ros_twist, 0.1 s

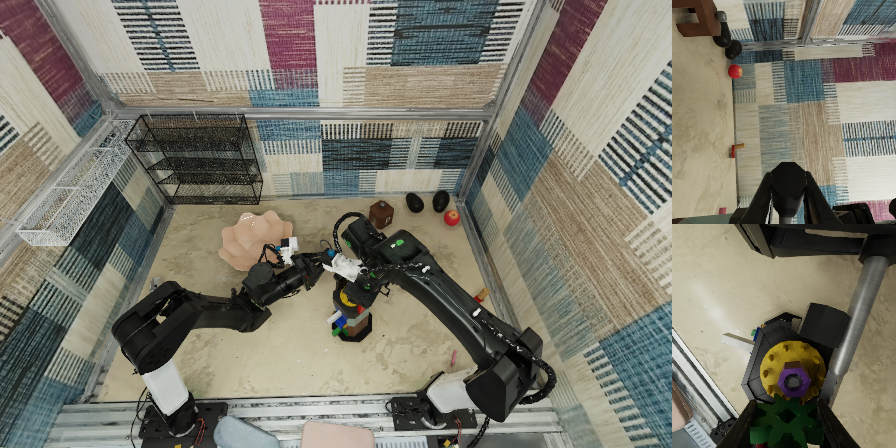R 222 -124 211, 17 25 -95, 84 -54 1, 42. L 332 -53 199, 52 -85 8, -9 4 100, 20. Camera -132 -73 893, 64 -1 -77, -3 -100 -1

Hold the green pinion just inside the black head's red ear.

right_twist: {linear: {x: 0.003, y: 0.000, z: -0.001}, angular: {x: 0.02, y: 0.00, z: 0.01}}
right_gripper: {position: 0.031}
left_twist: {linear: {x: 0.063, y: 0.048, z: 0.004}, angular: {x: 0.00, y: 0.00, z: 0.00}}
left_gripper: {position: 0.007}
